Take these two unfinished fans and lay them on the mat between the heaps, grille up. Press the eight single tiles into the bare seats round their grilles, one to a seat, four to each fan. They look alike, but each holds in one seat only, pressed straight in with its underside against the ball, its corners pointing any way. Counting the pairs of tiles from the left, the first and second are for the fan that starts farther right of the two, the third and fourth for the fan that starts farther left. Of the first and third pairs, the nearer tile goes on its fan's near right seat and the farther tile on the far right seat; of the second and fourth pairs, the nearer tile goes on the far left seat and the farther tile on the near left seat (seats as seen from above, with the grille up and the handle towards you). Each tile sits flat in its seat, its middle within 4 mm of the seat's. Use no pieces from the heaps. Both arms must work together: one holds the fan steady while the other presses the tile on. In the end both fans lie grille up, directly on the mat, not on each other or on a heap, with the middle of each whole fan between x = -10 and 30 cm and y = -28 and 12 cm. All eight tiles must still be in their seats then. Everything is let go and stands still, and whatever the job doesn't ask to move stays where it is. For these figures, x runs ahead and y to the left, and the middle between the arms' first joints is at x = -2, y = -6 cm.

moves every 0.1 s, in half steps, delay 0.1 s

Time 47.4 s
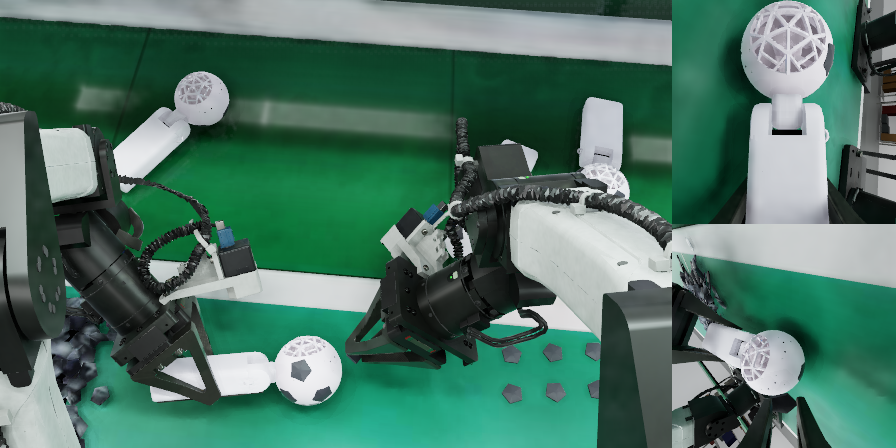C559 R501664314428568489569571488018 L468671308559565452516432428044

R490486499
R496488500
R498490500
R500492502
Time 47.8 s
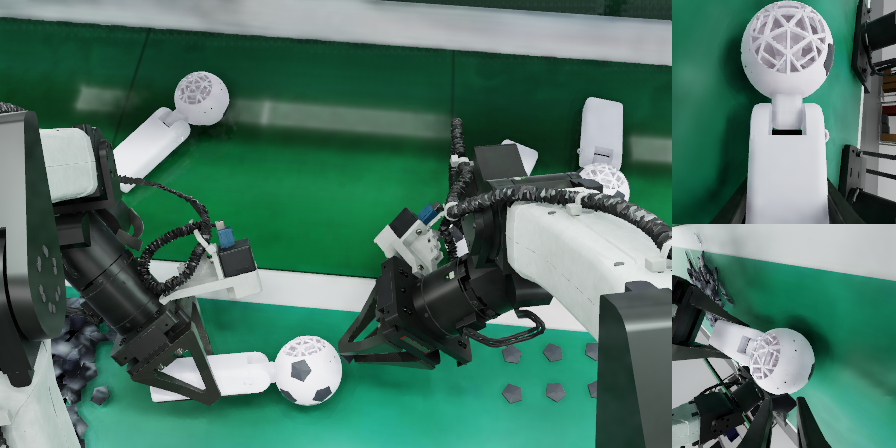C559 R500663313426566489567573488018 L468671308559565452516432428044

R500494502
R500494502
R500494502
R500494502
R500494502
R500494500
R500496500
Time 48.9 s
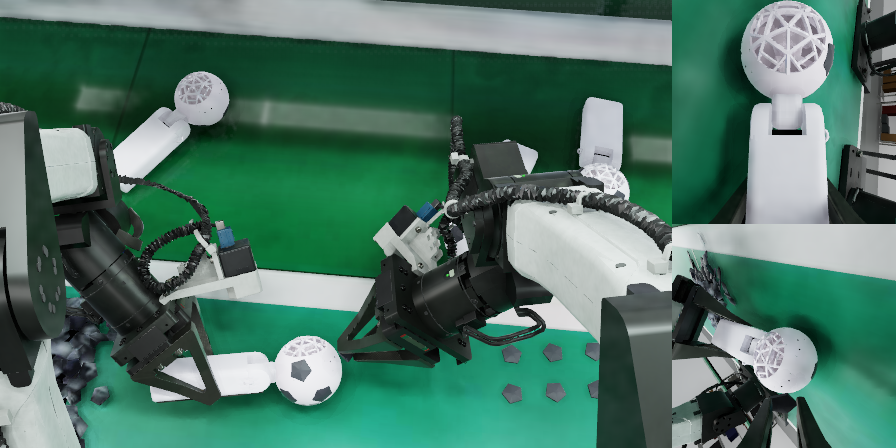C559 R499662314426566489567573489018 L468671308559565452516432428044

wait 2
R498504498502502500490
R496508496
R493514495502506500490
R493522495502508502490
R493526493500508502490
R494526497500504500490
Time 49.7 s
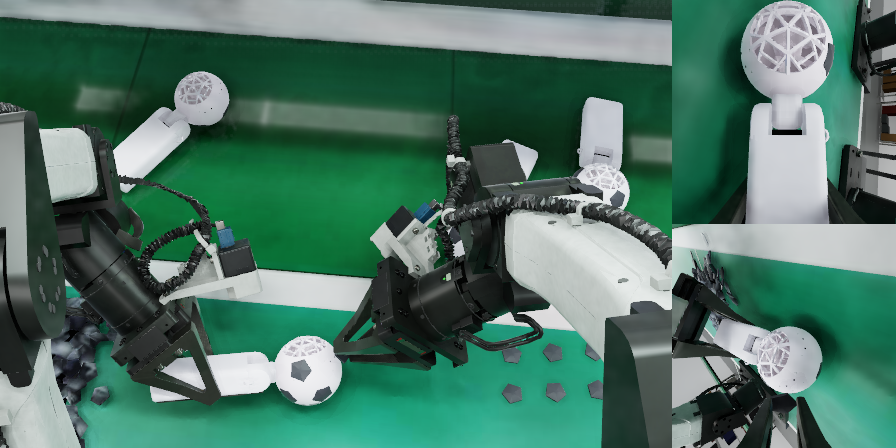C559 R499662313426566491567574489018 L468671308559565452516432428044

R492522501
R494520501
R496520500
R500520498
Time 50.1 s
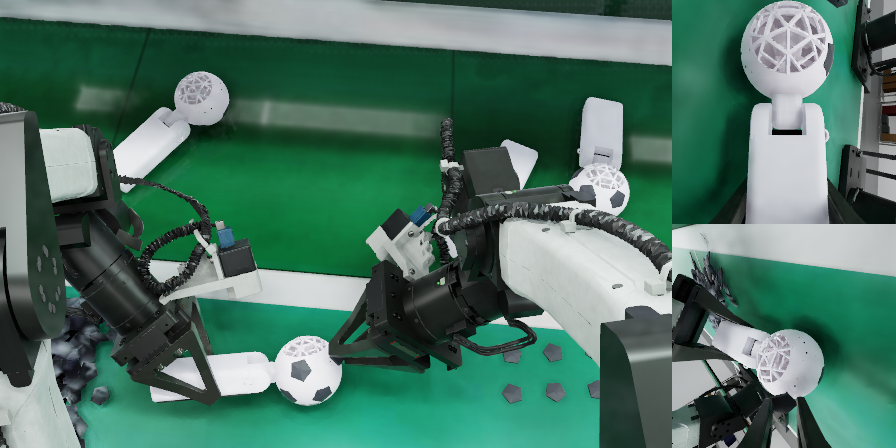C559 R497663313425566491567574490018 L468671308559565452516432428044

R500520496
R502520496
R502520496
R502518496
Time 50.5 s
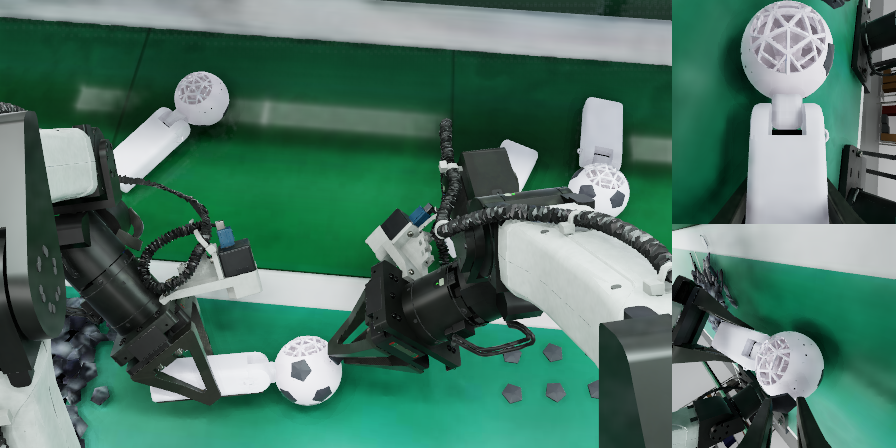C559 R497664313425566492567574490018 L468671308559565452516432428044

R500512498
R500508500
R500506500
R500504498
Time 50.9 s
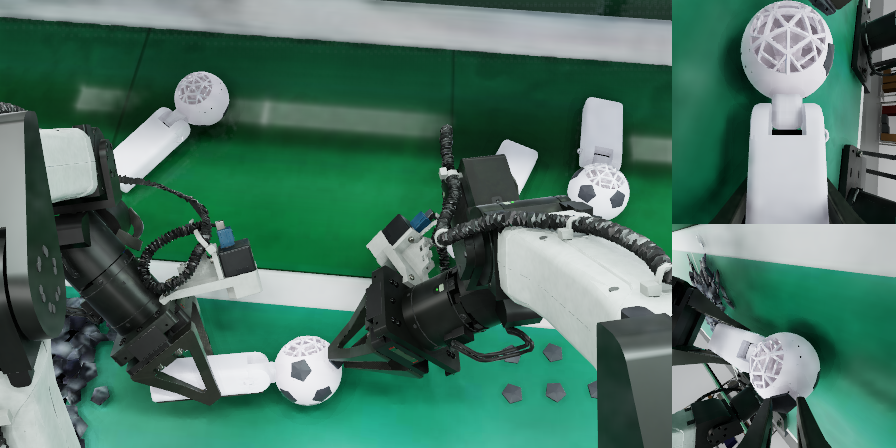C559 R497664313425566493566574490018 L468671308559565452516432428044

R500504498
R502504498
R500504498
R500504498
R500504498
hold
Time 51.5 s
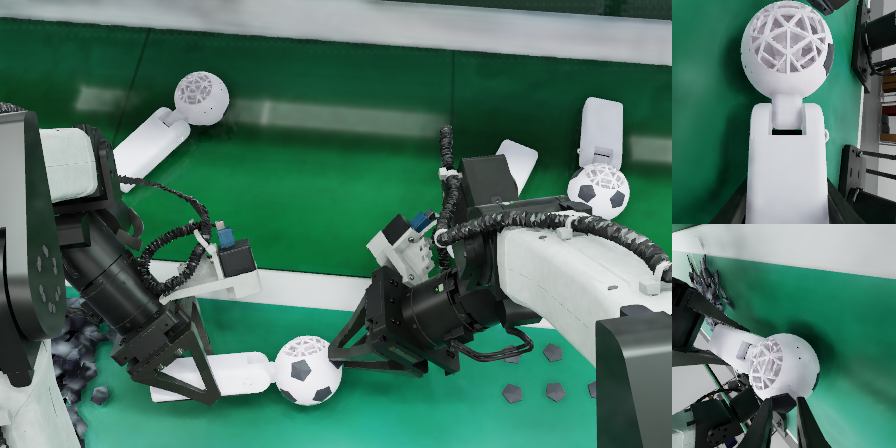C559 R497665313425566492566574489018 L468671308559565452516432428044

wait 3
R498502498498498500490
R496504496
R492508497500494500490
R488510497500494500490
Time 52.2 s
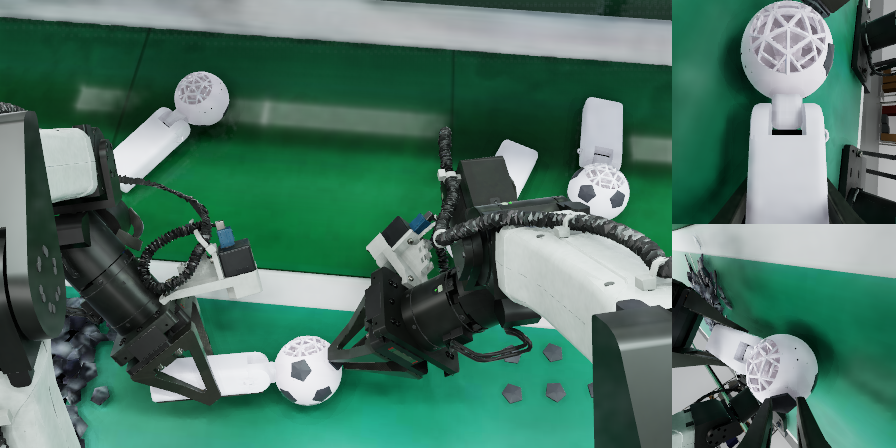C559 R497665313425566492566574489018 L468671308559565452516432428044

R490510497500494500490
R494508497
R498504496
R498504496
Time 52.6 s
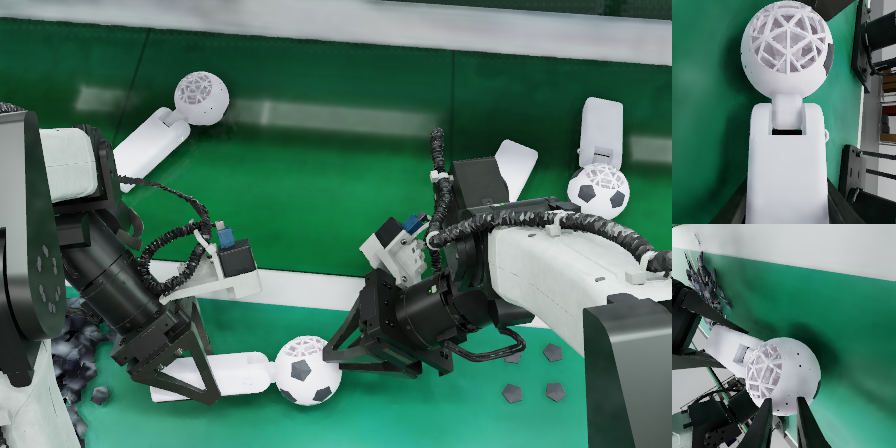C559 R496666313425566491566574490018 L468671308559565452516432428044

R498504496
R498504496
R498504496
R498504496
R498504496498496500518
R498504496498496500518
R498504496498496500515
R504508496
R504508496
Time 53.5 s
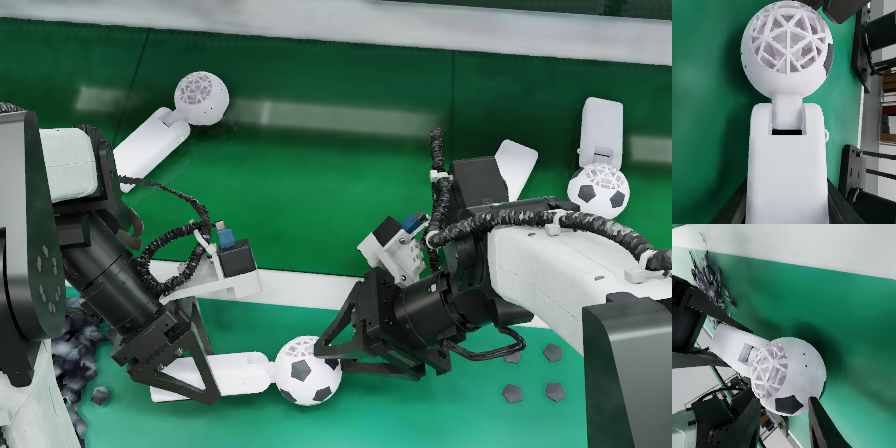C559 R495666313424564491565576490034 L468671308559565452516432428044

R504508496
R508504497499500494500
R512500497
R524488500499506494500
R534478501500512496500
R556470499500510484500 L502476502504500500490
R575462503505506473500 L502450502508502499490
R581468502510500461500 L507442507524506500490
R583476504514496454500 L511434509538510498490
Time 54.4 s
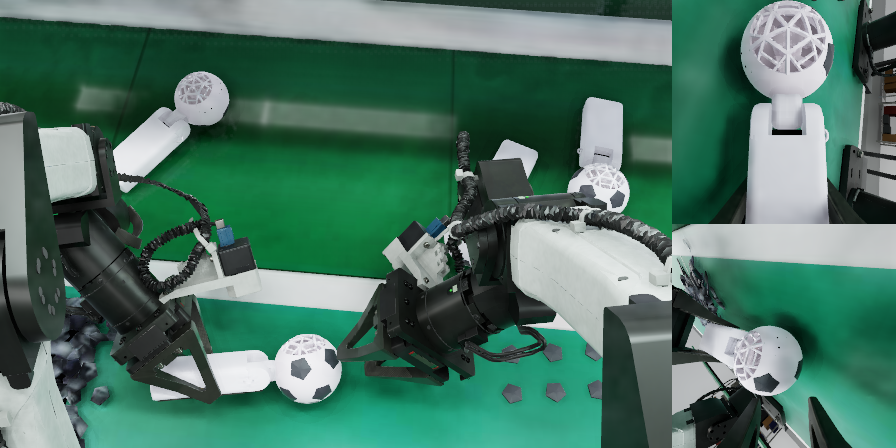C559 R504665313430571492571569485034 L467670310558568455517436425044

R584490498513494450500 L515440505544514498490
R590500493513494449500 L520452500546518496490
R592502497513494447500 L524468494544520496490
R594500499515494444500 L523474492544520496490
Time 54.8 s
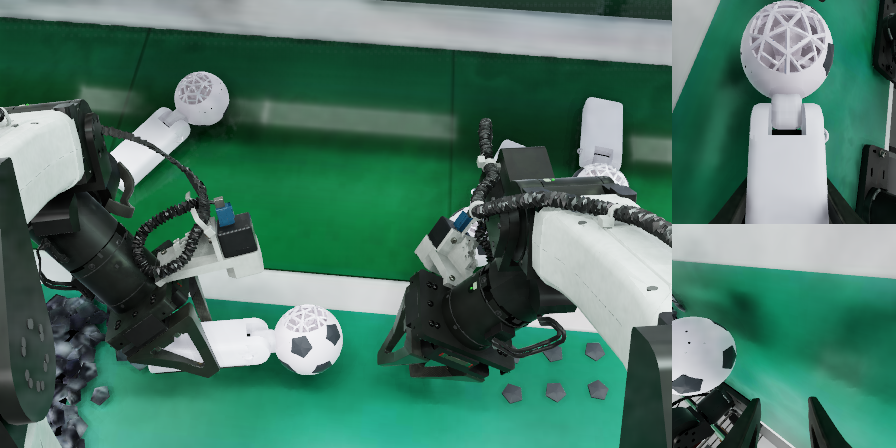C559 R514667311447585491585552489034 L468663314555579472514458410044

R594502499515494444500 L524478496548520495490
R594502499515496444500 L524480502550522493490
R596508499515496444500 L524482504552522493490
R596514493513496443500 L525484508554522493490
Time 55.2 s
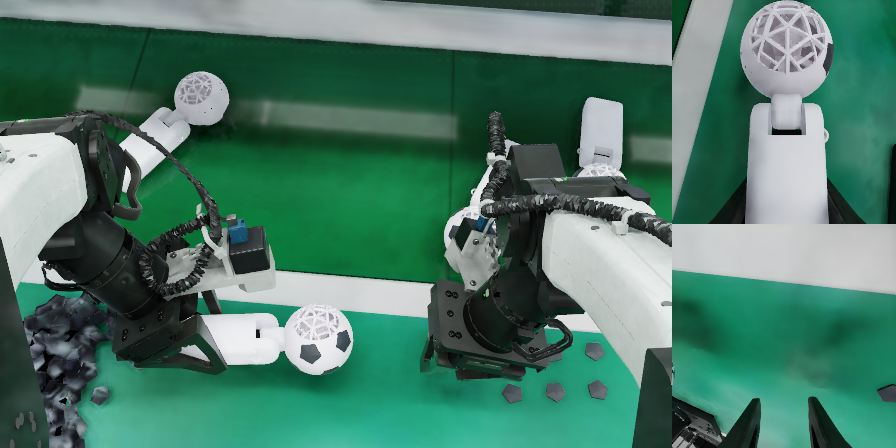C559 R525670311469595493595530494034 L470662316552584487507481402044

R600522494511498445500 L527484507554522495490
R597522503515498450500 L527484511554522493490
R581512510516498460500 L523486510542518494490
R558500517517498472500 L523488512544518494490
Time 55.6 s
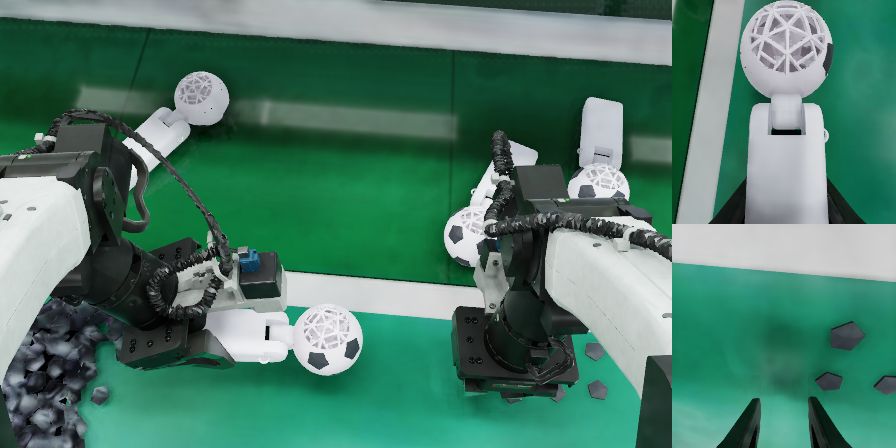C559 R535675307490599491599510496034 L472661318551586504500504400044

R538488520516498482500 L525488512548520493490
R528484519515500487500 L529486511554522493490
R524484516513502489500 L530484517560522494490
R523484514513502491500 L530484521562522494490
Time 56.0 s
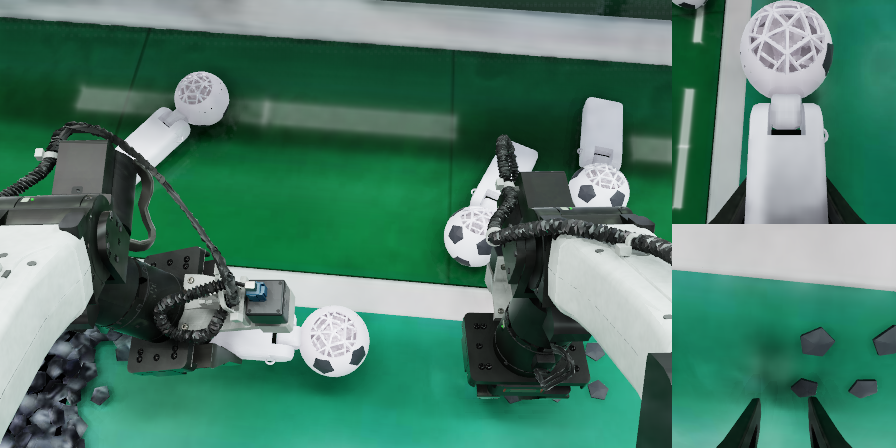C559 R538676308494600493600506498034 L475661319551584518494524403044

R521484514513502493500 L530484523562524494490
R517486510511502493500 L531482527564524494490
R511492507506500495500 L531480529566524496490
R504498502 L531478527566524496490
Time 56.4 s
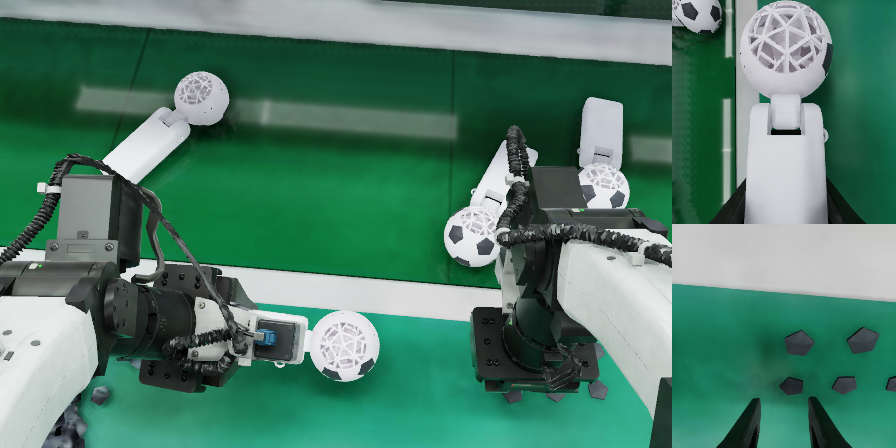C559 R540674310497600499600503497034 L477662320553578533487546412044

L531476529568524495490
L525474528556520495490
L525474528556520495490
L527472530558520496490
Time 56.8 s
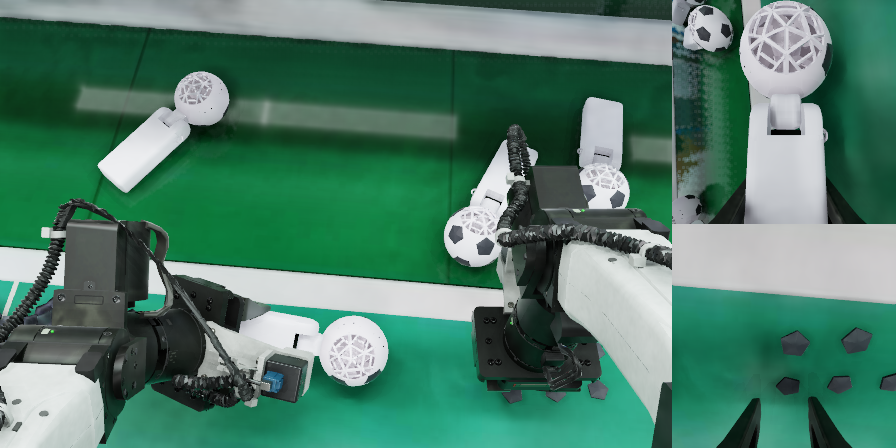C559 R540674310498600499600502498034 L479663322556569545481564425044

L526472524552518497490
L522468520542516498490
L516462521534512497490
L514466517526510498490
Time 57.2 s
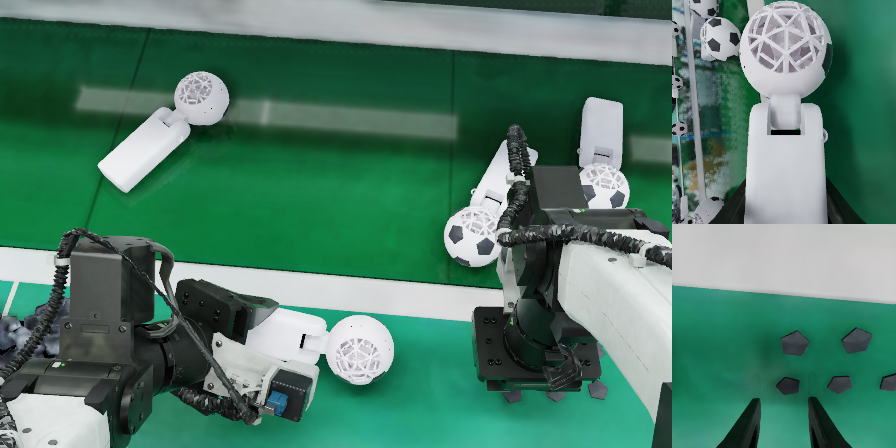C559 R540674310498600499600502498034 L481662324558563552478573436044

L513472509520510496490
L513476507518510496490
L510480503514508497490
L508488501510506499490
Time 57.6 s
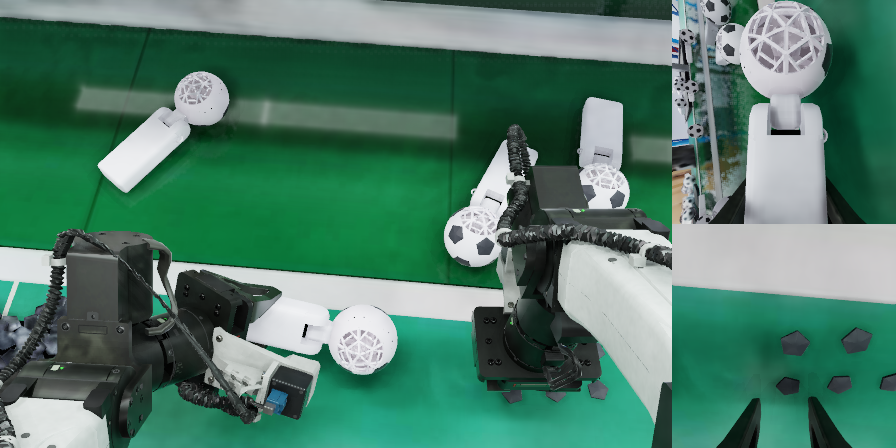C559 R540674310498600499600502498034 L482660325560558554477578442044

L504494500
hold
hold
hold
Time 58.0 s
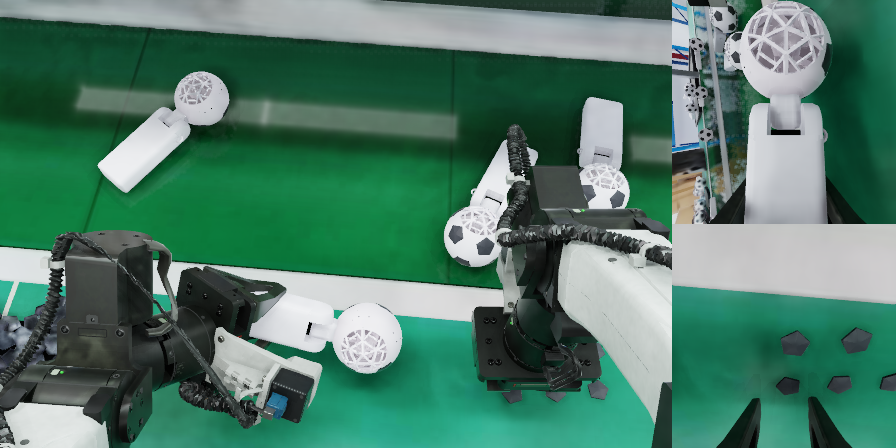C559 R540674310498600499600502498034 L483659325562557555476580444044

hold
L498514500
L498528500
L498526500
R502508498500502500500 L498528502
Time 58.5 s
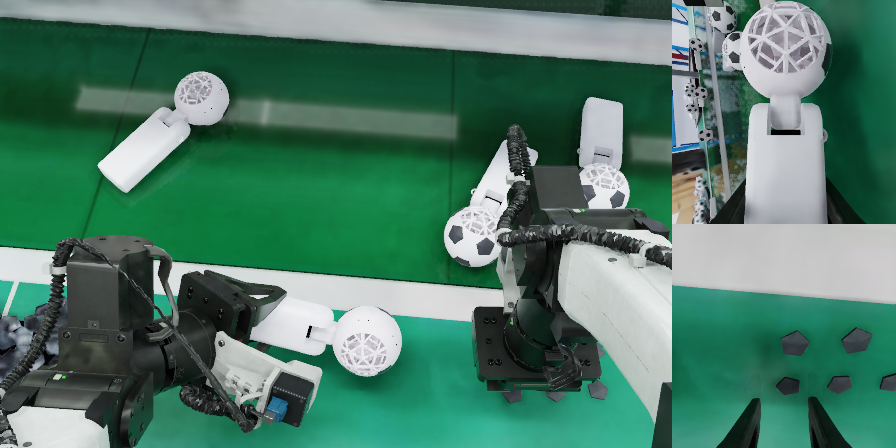C559 R540674310498600499600502498034 L483662324562557554476579444044

R502516498500504500500 L499522506
R504520496 L499522506
R502518498 L498518504
R502518500 L498514504
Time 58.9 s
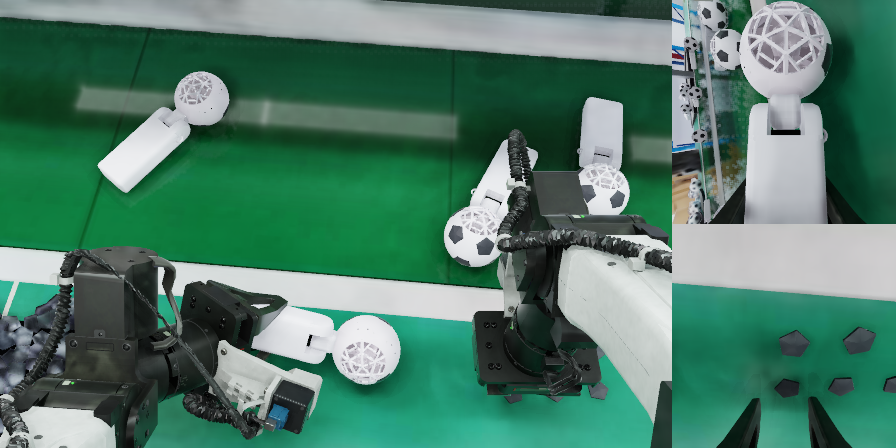C559 R541675309498600499600502497034 L483664324562557554476579444044

R500520502 L498516504
R500522502 L498520502
R500522500 L498520502
R500516502 L498516504
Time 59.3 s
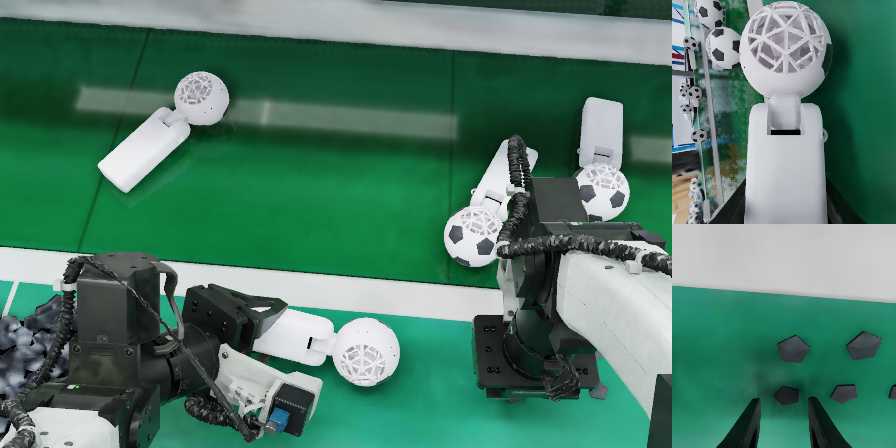C559 R541677309498600499600502497034 L483666324562557555476580444044

R500512500 L498514504
R500510500 L498510502
R500510498 L498510500
R500510498 L498510500
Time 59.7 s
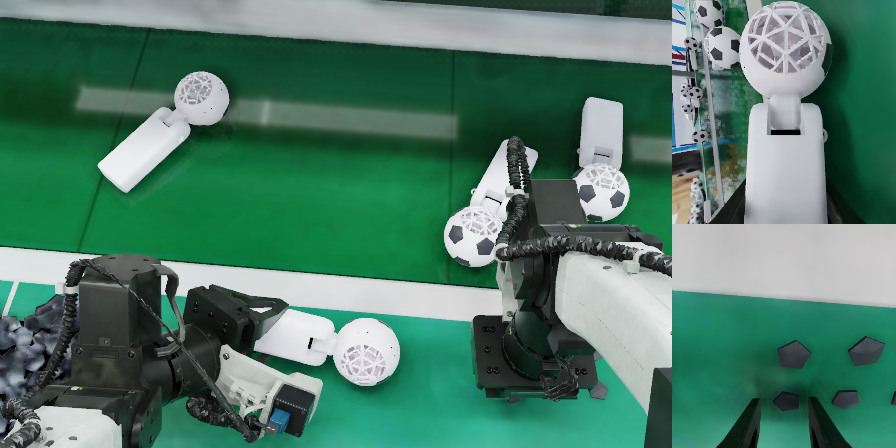C559 R541678310498600500600502497034 L483667325562556555477580445044

R502510498 L498510500
R502508498 L498510500
R500504498 L496510498494498501490
L496510498494496501490
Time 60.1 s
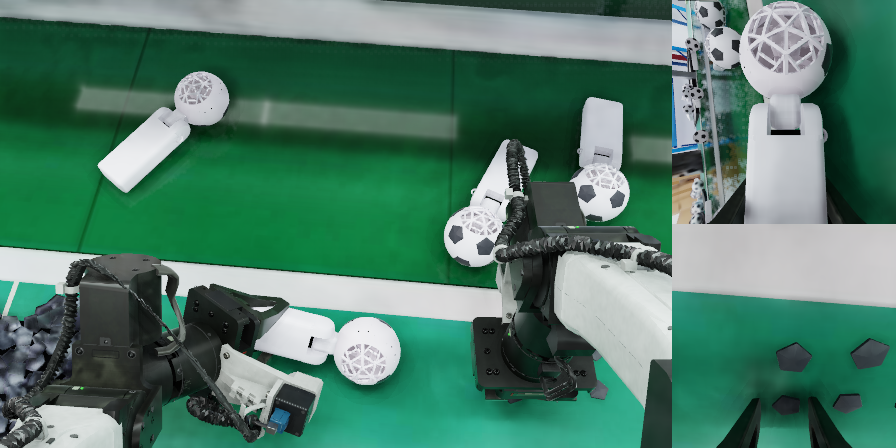C559 R541679310498600499600502497034 L483667325562555555477581446044

L496508496494496501490
L496508496494498501490
L496508496494498503490
R500502500500502500492 L496508496494498503490
R500502498500502500492 L498508496
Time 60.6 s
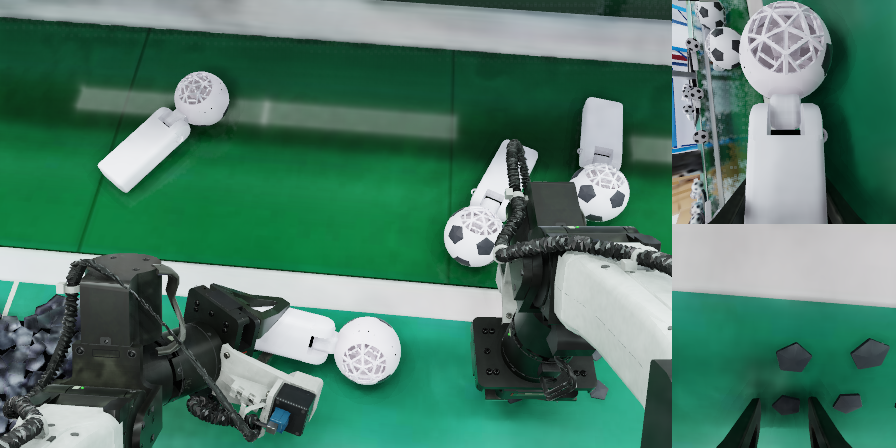C559 R541679310498600499600502497031 L483667325562555555477581446044

R500502500500502500489 L496508496
R500502498498502500493 L496508496
R500502498498502500476 L498508496
R500502498498502500480 L498508496
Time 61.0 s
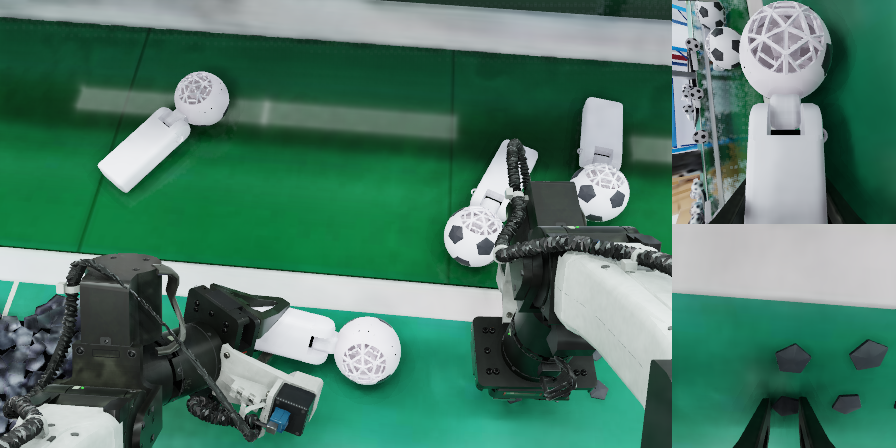C559 R541679310498600499600502497017 L483667325562555555477581445044

R500502498498502500483 L498506498
R500502498498502500483 L496504500
R500502498498502500483 L496504500
R500490498 L496504498
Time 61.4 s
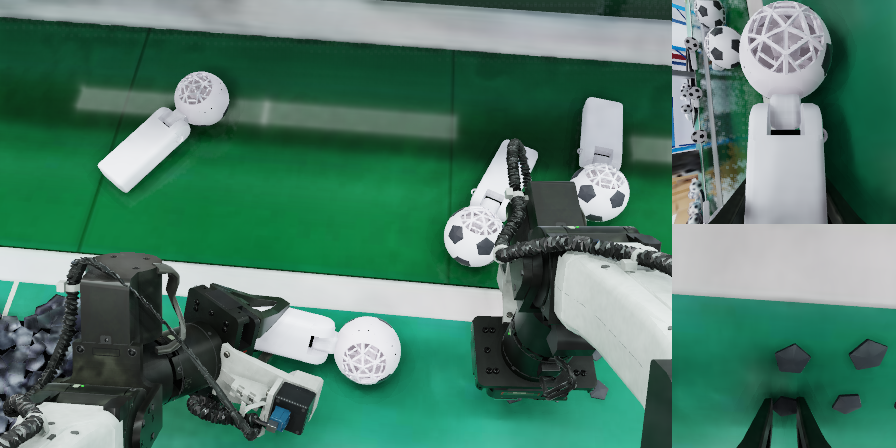C559 R541679310498600500600502496017 L483667325562556555477580445044

R500480498 L498504498
R500464498501500506490 L498504498
R500448498501502512490
R496430500506504524490
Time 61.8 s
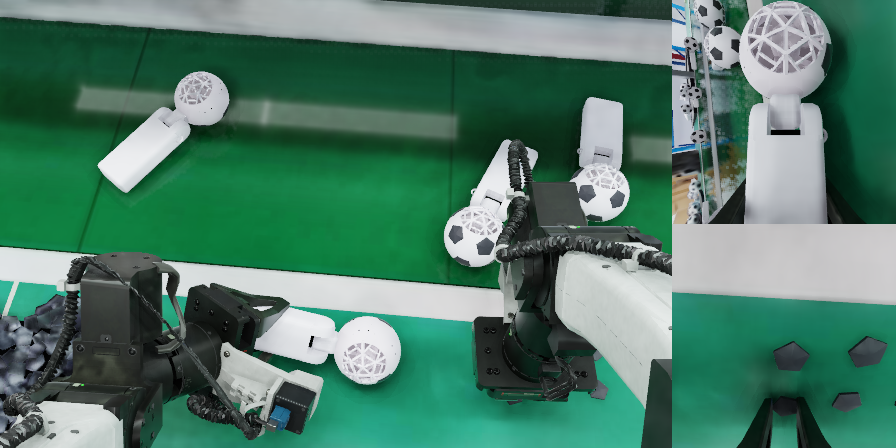C559 R541678308497600497600503493017 L483667325562556555477580445044

R487416509515502535490
R473412511520500544490
R459414510521500548490
R442426508521498552490
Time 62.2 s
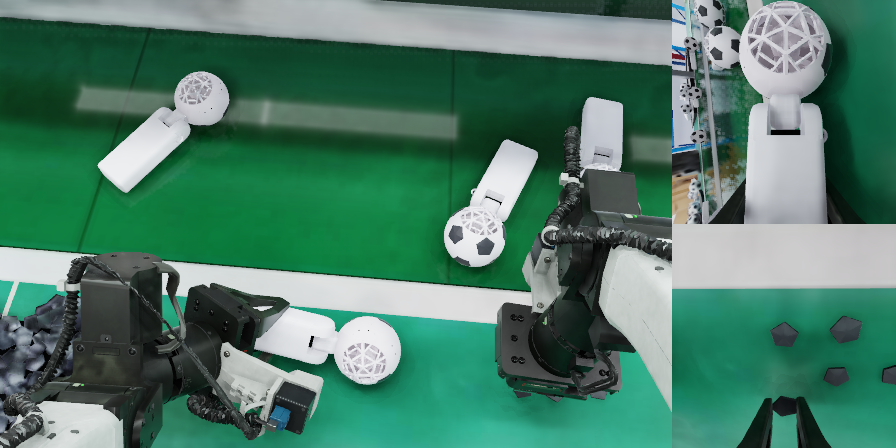C559 R541671309480598503597520487017 L483667325562556555477580445044

R433432509523498552490
R427440511525500554490
R425450509525500554490
R424460505523502554490
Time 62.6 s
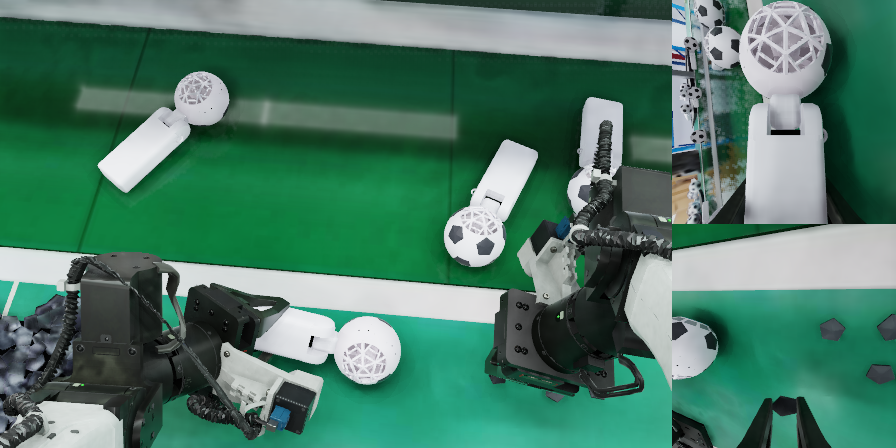C559 R532665310458590510589543486017 L483667325562556555477580445044

R425464511525504554490
R426460519529508553490
R426458525531508555490
R434460528531508549490
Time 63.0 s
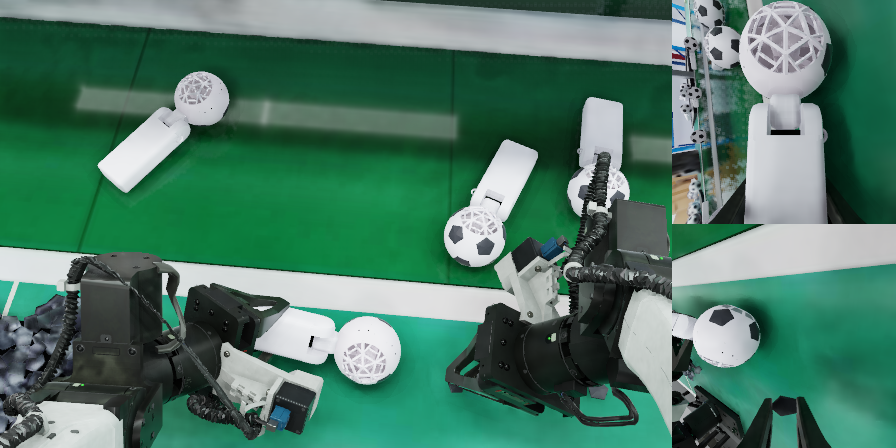C559 R523666308439577516576563483017 L483667325562556555477580444044

R443464532530506543490
R455466532527502534490
R461466532526498524490
R473464529524496516490
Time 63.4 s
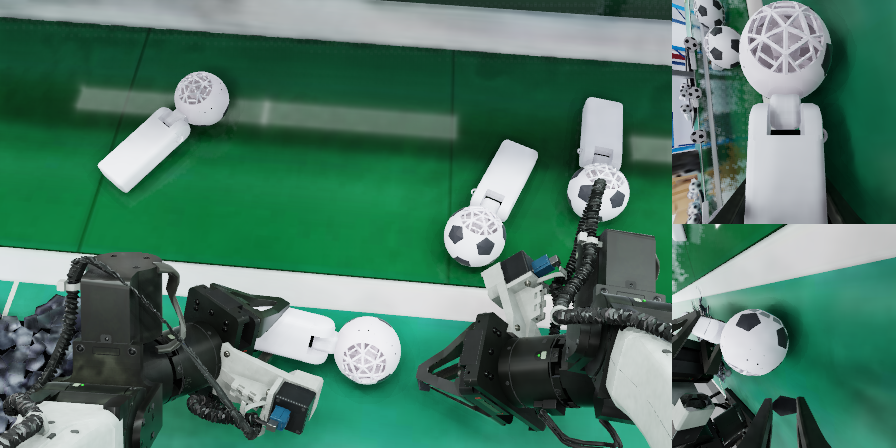C559 R517666310429566524564575483017 L483667325562556555477580444044

R478468522521496512490
R483470516517496508490
R485472509515496507490
R487472509515494507490
